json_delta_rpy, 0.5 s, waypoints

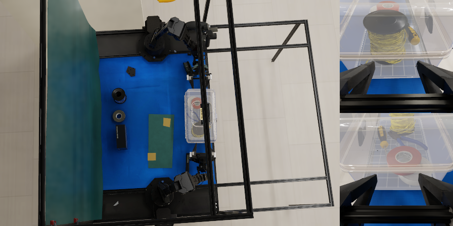R -258 -150 71, 3 95 -31, 100 -3 3, 61. L -250 189 73, -5 -95 -30, -100 7 -3, 60. Camera -38 548 2556, -1 -22 -98, -100 6 0

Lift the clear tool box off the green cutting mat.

{"right": {"position": {"x": 1.8, "y": 7.4, "z": -0.2}, "rotation": {"roll": 2.0, "pitch": 1.3, "yaw": -1.3}, "grip": 1.00}, "left": {"position": {"x": 2.1, "y": -7.2, "z": -2.9}, "rotation": {"roll": -2.1, "pitch": 1.3, "yaw": 1.2}, "grip": 1.00}}
